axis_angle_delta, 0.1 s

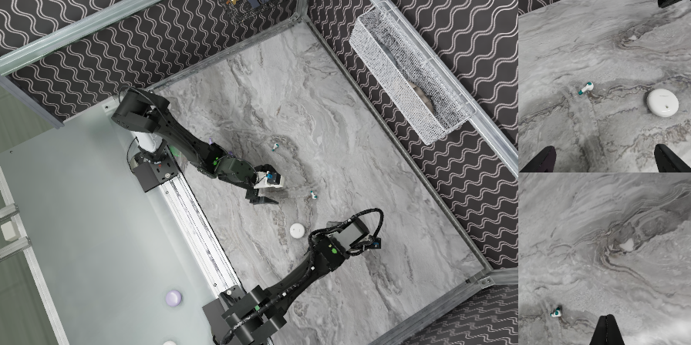R 381 -242 113, 48 12 -87, -47 -80 -36, 0. L 282 -26 105, 65 -56 -51, -65 -76 0, 76. Camera 84 -261 1238, 15 26 -95, 87 -50 0

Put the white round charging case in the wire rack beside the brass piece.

right position: -0.8 1.5 -0.3; rotation: 0.28 0.91 -0.32 11.5
left position: -0.8 -4.1 -0.6; rotation: 0.31 0.35 -0.88 3.3; gripper: 7.4
